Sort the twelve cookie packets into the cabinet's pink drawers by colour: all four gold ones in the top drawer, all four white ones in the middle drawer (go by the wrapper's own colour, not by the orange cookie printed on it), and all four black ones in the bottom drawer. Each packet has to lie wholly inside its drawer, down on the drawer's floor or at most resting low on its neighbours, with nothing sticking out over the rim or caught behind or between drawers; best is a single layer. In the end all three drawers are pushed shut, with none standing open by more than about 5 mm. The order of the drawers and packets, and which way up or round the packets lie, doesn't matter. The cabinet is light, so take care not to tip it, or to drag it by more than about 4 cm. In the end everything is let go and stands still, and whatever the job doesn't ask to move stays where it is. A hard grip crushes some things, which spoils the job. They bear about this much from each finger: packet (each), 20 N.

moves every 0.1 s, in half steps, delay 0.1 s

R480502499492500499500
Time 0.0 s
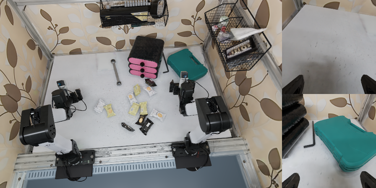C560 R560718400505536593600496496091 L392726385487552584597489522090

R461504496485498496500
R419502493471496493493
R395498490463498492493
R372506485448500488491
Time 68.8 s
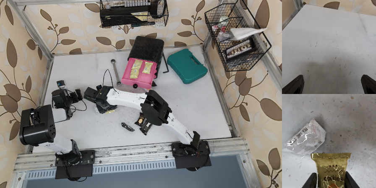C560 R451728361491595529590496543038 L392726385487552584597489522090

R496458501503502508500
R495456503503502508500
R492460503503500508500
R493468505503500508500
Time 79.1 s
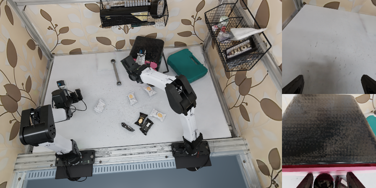C560 R504704420525554580596495473049 L392726385487552584597489522090

R488502518502494506500
R490502517502494506500
R490502517502494506500
R492502516502496506500
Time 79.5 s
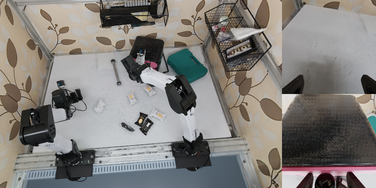C560 R503704421524554581597496475049 L392726385487552584597489522090

R495502511
R497502507
R499498506
R501498504
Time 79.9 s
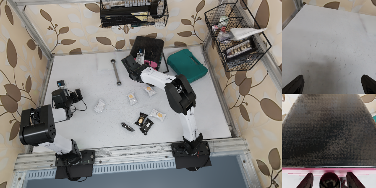C560 R502704422521555581597498476049 L392726385487552584597489522090

R502498503
hold
hold
hold
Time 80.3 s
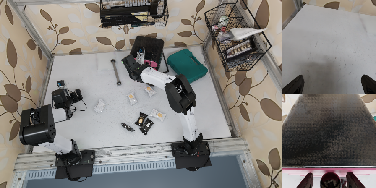C560 R502704422521555581597498476049 L392726385487552584597489522090

R498494480
R491492460
R481494428494496499500
R478498398488490496500
R470508381473476497505
R469516383463464496505
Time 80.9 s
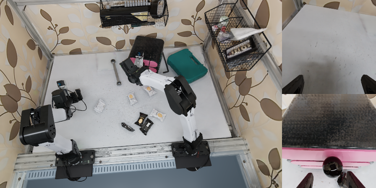C560 R499706416519557580598496480049 L392726385487552584597489522090

R472534387452456495507
R471552386445450492500
R465562378440446491506
R464564372439442489500
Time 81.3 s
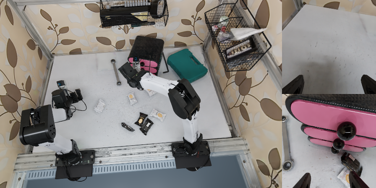C560 R495709405507569572600495495056 L392726385487552584597489522090

R465558373440442491506
R470554374443444491500
R477546387448450492500
R482542398455456492500
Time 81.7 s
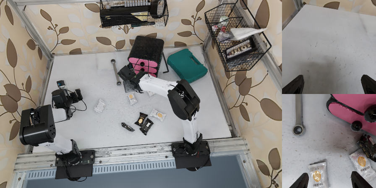C560 R488719391492587549597495525063 L392726385487552584597489522090

R489532415464466491500
R494528429471474491500
R499522442480482492500
R502516454483488493500
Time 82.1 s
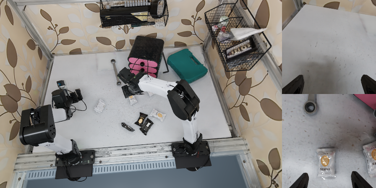C560 R486722383486592536592499538063 L392726385487552584597489522090

R502512462488492494500
R504510463488494494500
R503510466490494492500
R504510468490494492500
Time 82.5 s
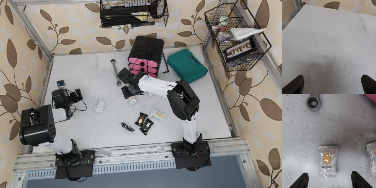C560 R485723382485593534592500540063 L392726385487552584597489522090

R505508472493494493500
R505506482495496496500
R505504489
R504502495
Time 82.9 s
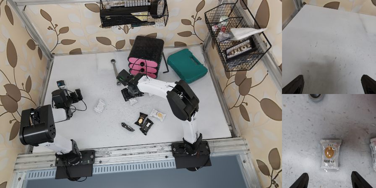C560 R485724379487595530591499542063 L392726385487552584597489522090

R503502498
hold
hold
hold
hold
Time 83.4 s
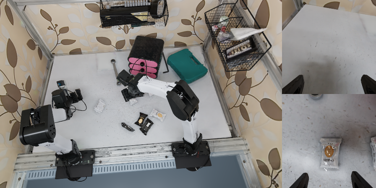C560 R486724378487595529590499543063 L392726385487552584597489522090

hold
R498496501
R498496501
R498514504
R497534510
R495552513
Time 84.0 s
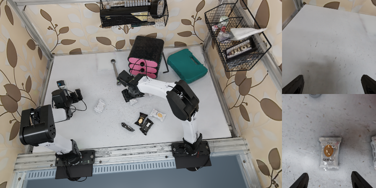C560 R486725378488595529590499543063 L392726385487552584597489522090

R493566517
R491570519
R492566520
R492552520
